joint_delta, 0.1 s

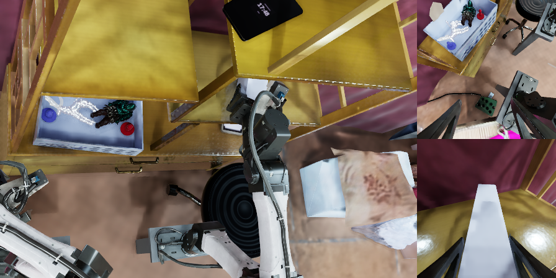R joints 0 60 66 -29 20 8, 342 -273 353, 88 -33 -35, -35 -94 0, 71. L joints 52 69 57 -95 32 118, 142 255 172, 27 -52 -81, -88 -47 1, 79. Camera 4 344 1217, 22 -47 -85, -11 -88 46

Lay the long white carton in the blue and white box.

R496504496504497494491 L500500500500500500501
